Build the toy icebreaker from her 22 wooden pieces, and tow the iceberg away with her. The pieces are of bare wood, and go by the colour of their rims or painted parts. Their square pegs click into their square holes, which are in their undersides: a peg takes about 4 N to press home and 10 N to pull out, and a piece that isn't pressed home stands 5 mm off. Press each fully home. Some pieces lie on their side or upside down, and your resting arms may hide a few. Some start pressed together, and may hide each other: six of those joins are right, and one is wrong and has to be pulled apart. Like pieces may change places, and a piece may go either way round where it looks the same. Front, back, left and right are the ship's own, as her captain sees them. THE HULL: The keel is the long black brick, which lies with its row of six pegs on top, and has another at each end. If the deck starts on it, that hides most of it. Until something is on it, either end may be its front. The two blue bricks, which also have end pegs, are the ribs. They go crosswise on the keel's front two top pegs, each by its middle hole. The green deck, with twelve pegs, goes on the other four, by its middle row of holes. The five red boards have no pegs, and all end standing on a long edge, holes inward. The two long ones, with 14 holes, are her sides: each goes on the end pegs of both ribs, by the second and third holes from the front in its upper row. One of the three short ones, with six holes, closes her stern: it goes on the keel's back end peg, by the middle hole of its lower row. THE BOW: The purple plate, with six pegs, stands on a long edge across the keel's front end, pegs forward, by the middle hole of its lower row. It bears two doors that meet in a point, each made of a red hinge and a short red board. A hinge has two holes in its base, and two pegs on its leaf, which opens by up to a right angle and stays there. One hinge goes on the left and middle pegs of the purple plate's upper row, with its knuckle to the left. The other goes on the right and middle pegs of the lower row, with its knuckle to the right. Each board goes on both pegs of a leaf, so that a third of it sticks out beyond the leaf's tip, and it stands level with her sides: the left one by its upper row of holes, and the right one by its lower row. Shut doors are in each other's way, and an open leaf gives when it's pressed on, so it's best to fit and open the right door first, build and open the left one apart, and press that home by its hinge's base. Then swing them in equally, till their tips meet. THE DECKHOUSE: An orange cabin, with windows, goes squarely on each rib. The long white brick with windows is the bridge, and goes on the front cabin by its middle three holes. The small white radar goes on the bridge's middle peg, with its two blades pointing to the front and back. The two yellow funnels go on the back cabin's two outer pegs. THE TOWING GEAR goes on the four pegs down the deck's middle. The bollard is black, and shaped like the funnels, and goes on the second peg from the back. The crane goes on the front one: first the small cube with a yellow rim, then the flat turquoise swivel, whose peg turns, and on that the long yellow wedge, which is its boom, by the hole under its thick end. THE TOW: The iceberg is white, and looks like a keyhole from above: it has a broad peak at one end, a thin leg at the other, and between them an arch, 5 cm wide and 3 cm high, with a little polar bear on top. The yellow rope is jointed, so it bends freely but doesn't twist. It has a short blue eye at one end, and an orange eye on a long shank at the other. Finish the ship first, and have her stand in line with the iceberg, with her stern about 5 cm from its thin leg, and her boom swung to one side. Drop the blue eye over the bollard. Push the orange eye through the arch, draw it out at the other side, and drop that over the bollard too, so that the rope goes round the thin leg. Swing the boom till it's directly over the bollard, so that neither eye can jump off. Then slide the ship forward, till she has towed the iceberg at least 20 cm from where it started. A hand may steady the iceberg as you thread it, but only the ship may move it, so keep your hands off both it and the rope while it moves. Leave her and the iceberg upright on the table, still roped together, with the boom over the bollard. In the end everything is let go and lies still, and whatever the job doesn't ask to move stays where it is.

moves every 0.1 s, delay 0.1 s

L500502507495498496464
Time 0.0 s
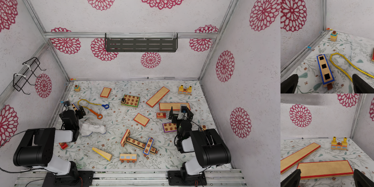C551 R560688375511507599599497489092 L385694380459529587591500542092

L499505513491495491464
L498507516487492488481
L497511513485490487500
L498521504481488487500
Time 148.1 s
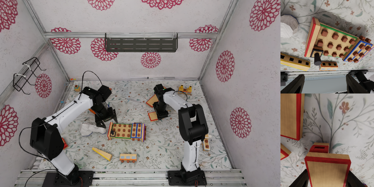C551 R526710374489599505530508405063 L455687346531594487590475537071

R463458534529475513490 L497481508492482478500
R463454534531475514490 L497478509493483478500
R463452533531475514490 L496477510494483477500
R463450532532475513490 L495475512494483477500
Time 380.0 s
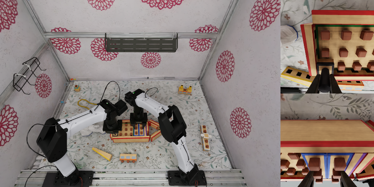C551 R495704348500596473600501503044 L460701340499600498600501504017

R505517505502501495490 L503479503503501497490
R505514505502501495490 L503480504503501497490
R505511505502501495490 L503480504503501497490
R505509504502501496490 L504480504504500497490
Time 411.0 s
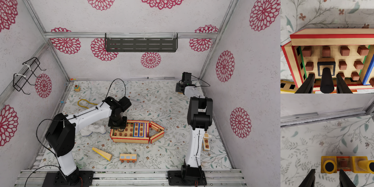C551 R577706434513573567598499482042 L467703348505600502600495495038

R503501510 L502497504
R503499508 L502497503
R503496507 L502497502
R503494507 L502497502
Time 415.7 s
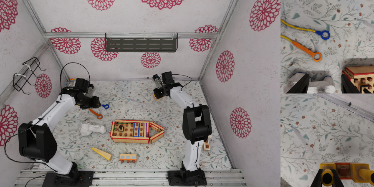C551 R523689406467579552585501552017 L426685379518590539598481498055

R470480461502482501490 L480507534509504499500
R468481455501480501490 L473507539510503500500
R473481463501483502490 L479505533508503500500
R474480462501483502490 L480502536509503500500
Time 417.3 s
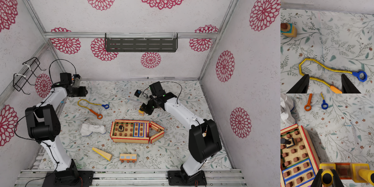C551 R497682368441577526543502590017 L394692413510580559599489498055

R487488452500482504490 L474509533507503502500
R486489445500480504490 L470510540509503502500
R488488454500483504490 L475511531507502502500
R490488454500482504490 L474513528507502502500
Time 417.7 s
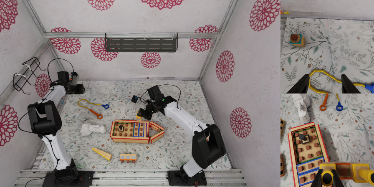C551 R494681357437575518531503595017 L386695421507578563600492498055

R492490452499482504490 L472513529507503503500
R492492447499480504490 L468513534508503503500
R493492452499483504490 L471513528507502502500
R495495463499486504490 L475515522506502502500
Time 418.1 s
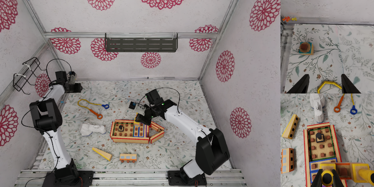C551 R491680348434574510518503598017 L378698428505575566600495499055

R497500472499490503490 L479512519506503502500
R498503476499491503490 L481510521506504502500
R498502478500492503490 L481510519506503502500
R496497481501492504490 L483510516505503501500
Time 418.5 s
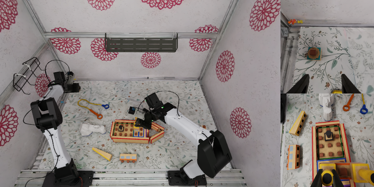C551 R491684343434575505513505599017 L373701432503574567600497499055

R496493483502493505490 L486510513505503501500
R495492484502493505490 L488509513505503501500
R496493484501493505490 L488509512505503501500
R496494484501493504490 L488509513504503501500
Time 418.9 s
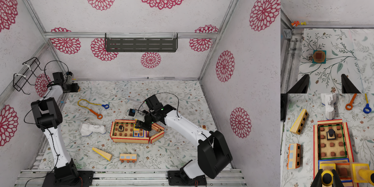C551 R491685342433574505512504599017 L371702433502573568600498499055

R496494483501493504490 L487509512504503501500
R497494484501494504490 L489508511504503500500
R497492485501494504490 L492508508503503500500
R497490486501495504490 L494507507503503500500
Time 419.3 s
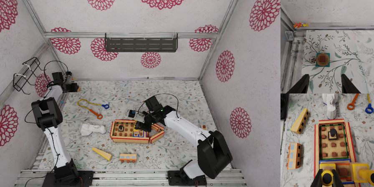C551 R491687341433574504511504599017 L369703435501572569600499499055

R497489487501495504490 L495506507503503500500
R497489487500495504490 L495507507503503500500
R497490486500495503490 L495507507503502500500
R498492488500495503490 L495506505503502499500
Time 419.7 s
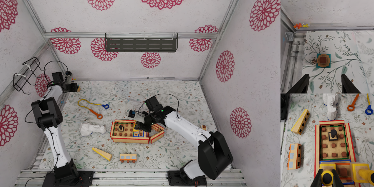C551 R490685340431573504509503600017 L368704436502572570600499498055

R500496491499496501490 L497503504
R501501494 L499500503
R502503497 L501498502
R501502499 L502499501
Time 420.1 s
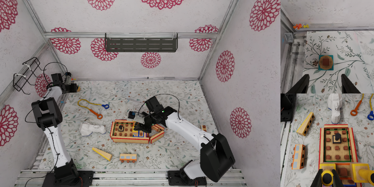C551 R490683338430571501505503600017 L367705436503570571600499497055

hold
hold
hold
hold
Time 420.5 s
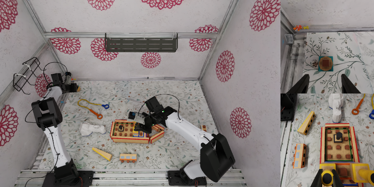C551 R490684338431572500505504600017 L367705437504570571600499496055

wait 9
R500502502
R499505503502501500490
R499507504
R500507504
R501508502
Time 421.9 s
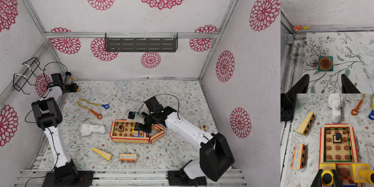C551 R489684339430571501505503600017 L367705437504570571600499496055

R502509501
R502508500
R502509500
R502507500
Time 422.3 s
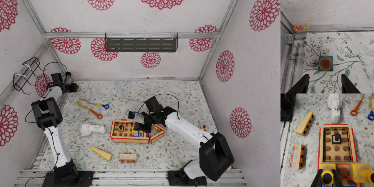C551 R489684339430571502505503600017 L367705437504570571600499496055

R501504500
hold
hold
hold
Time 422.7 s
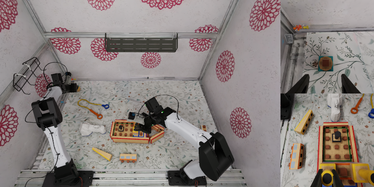C551 R490686339431572502506502600017 L367705436504570571600498496055

hold
hold
R500501499
R501502500
R501502500
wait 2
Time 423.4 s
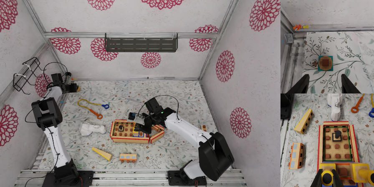C551 R490687339431572502506503600017 L367705436504570571600498496055

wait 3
R500501500
R500502500
R500503500
R500503500
R500502501
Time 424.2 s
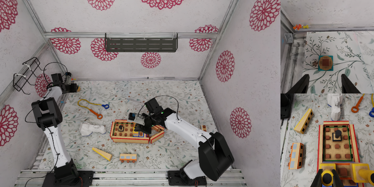C551 R490687339431572502506503600017 L367705436504570571600499496055

hold
hold
hold
R500501500
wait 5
R500500499
R500498499
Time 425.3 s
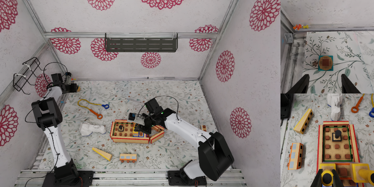C551 R490688339430572502506502600017 L367705436504570571600499496055

hold
hold
R500500499
R500501499
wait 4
R501500499500501500490
R501498499
R501498499
hold
R501500499
R501501499
hold
hold
hold
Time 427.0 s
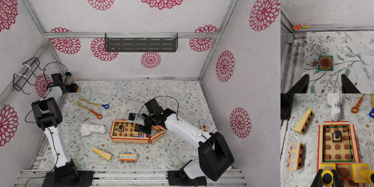C551 R490688339430572502506503600017 L367705436504570571600499496055

hold
hold
hold
hold
hold
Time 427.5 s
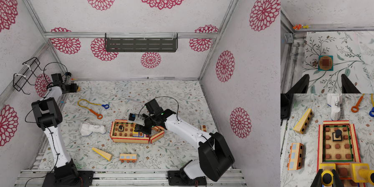C551 R490688338430572503506502600017 L367705436504570571600499496055

R501498500
R501498500
R501501501
R501504501499501500490
R501504501
R501504501
R501503501
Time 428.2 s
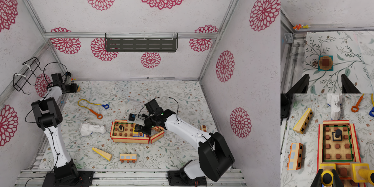C551 R490689338430572503506502600017 L367705436504570571600499496055

R501503501
R501502501
R501502501
hold
